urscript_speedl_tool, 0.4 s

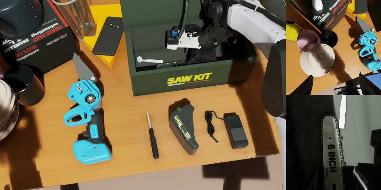R 120 675 463, -40 91 3, 2 -2 100, 60. L -367 416 264, 12 89 44, 97 -1 -23, 74. Camera 711, -3 89 45, 100 4 0

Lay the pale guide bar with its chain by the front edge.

speedl(in_tool([-0.013, 0.000, 0.024, 0.00, 0.00, 0.00]), a=5) # right
rq_move(88) # right
speedl(in_tool([0.000, 0.000, 0.000, 0.00, 0.00, 0.00]), a=5) # left
rq_move(50) # left
